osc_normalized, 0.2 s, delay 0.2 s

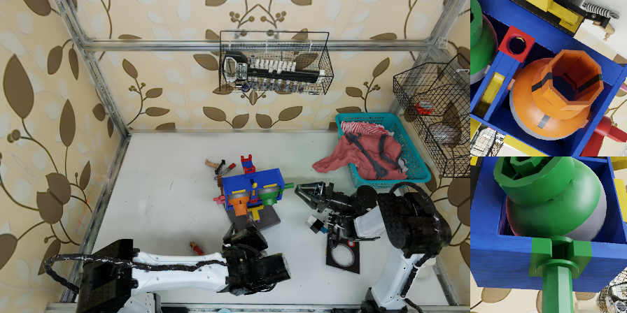R 343 -135 154, 32 94 7, -13 -3 99, 29. L 216 46 184, 94 6 -32, -22 84 -49, 46. Camera -120 54 893, 63 2 -78, 1 -100 -2

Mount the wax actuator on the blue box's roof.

[-0.002, 0.005, -0.001, -0.001, -0.002, 0.004, 0.37, 0.000, -0.002, 0.001, 0.000, 0.000, 0.000, 0.00]
